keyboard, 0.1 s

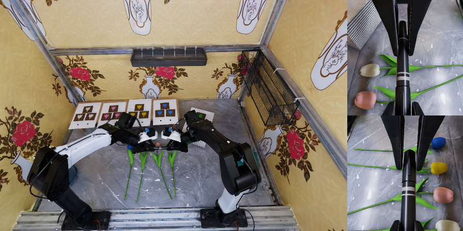R -36 735 417, -78 63 -6, -4 6 100, 15. L -118 733 413, 76 65 -3, 1 -6 -100, 19. Camera 878, -1 76 64, 100 2 0

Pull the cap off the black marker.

R> w1 x15 L> x19
